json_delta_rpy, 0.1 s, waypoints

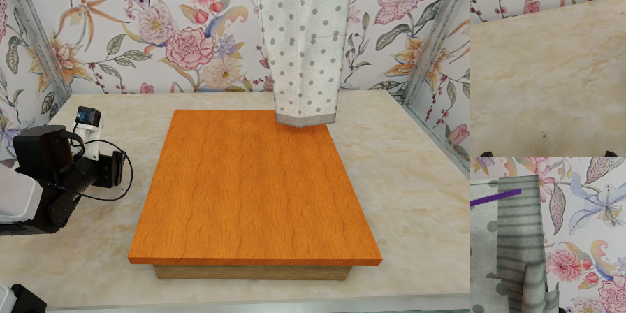R 378 -82 491, 96 9 -26, 25 10 96, 12. L 369 305 80, 93 -4 -36, -10 -98 -16, 68. Camera -98 38 472, 75 -2 -66, -3 -100 0

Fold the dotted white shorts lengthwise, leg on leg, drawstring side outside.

{"right": {"position": {"x": 55.7, "y": 16.3, "z": -4.8}, "rotation": {"roll": 1.9, "pitch": -5.5, "yaw": 1.0}, "grip": 0.10}, "left": {"position": {"x": 0.8, "y": 0.4, "z": 0.5}, "rotation": {"roll": -0.1, "pitch": -0.1, "yaw": 0.3}, "grip": 0.73}}
